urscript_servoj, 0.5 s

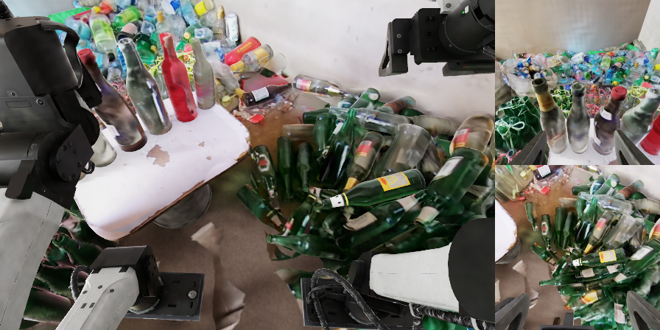R joints -12 77 99 -84 -7 -12, 276 -239 590, 49 1 -87, 3 -100 0, 94. L joints 5 37 44 -22 -36 -9, 236 322 590, 72 66 -21, 68 -74 -1, 65. Camera -83 -1 832, 58 3 -81, 4 -100 -1
servoj([-0.2097, 1.3391, 1.7279, -1.4611, -0.1158, -0.2119]) # right
rq_move(0) # right
servoj([0.0922, 0.6415, 0.7688, -0.3907, -0.6301, -0.1512]) # left
rq_move(78) # left

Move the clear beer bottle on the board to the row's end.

servoj([0.0937, 0.6458, 0.7691, -0.3977, -0.6420, -0.1584]) # left
rq_move(74) # left
